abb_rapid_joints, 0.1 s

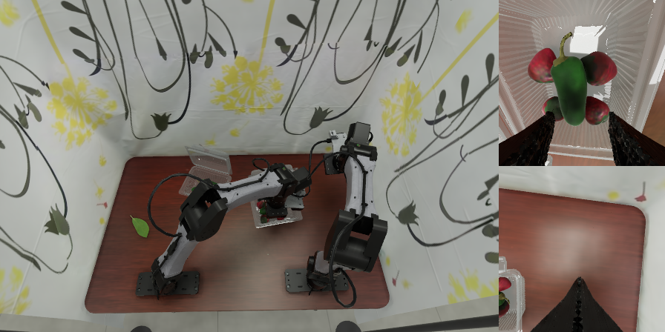R joints -18 83 71 -52 -11 -22, 338 -315 177, 47 5 -88, 10 -99 0, 0. L joints -60 125 104 -70 -8 24, 230 -108 63, 10 8 -99, -99 -9 -11, 52. Camera -176 -32 969, 55 0 -84, -2 -100 -1
T_ROB_R: MoveAbsJ [-17.6,82.6,71.0,-51.9,-10.8,-21.6], vmax, fine, tool0;
T_ROB_R: g_MoveTo 0.0;
T_ROB_L: MoveAbsJ [-60.0,125.3,104.2,-69.9,-7.5,24.0], vmax, fine, tool0;
T_ROB_L: g_MoveTo 52.1;

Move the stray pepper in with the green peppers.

T_ROB_R: MoveAbsJ [-17.6,82.9,71.6,-52.0,-10.8,-21.6], vmax, fine, tool0;
T_ROB_L: MoveAbsJ [-58.5,123.4,98.5,-62.2,-7.0,25.9], vmax, fine, tool0;
T_ROB_L: g_MoveTo 52.3;
